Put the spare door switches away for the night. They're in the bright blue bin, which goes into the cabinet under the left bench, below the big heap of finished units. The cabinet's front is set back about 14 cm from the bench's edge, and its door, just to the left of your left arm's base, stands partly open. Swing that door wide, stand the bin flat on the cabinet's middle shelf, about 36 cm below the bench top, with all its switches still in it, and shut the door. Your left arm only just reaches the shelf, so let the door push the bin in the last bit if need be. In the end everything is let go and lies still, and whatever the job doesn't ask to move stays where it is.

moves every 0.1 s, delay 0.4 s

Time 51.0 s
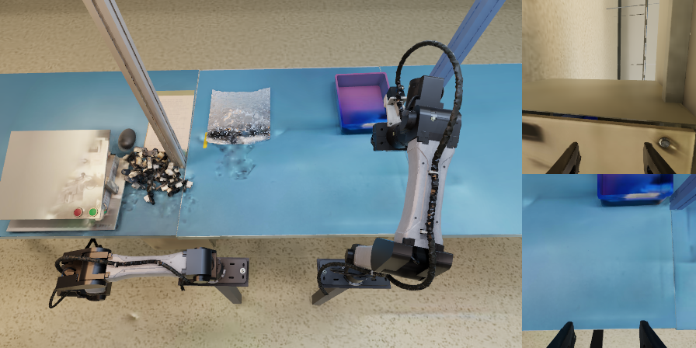C562 R576666363500589546600501498051 L339778327468522592499403523051

hold
hold
hold
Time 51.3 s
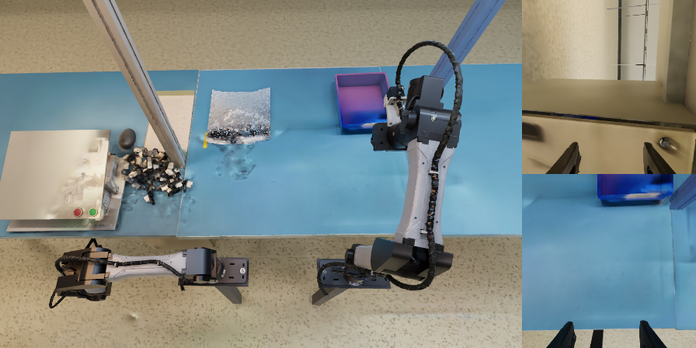C562 R576666363500589546600501498051 L339779327468522592499403523051

done
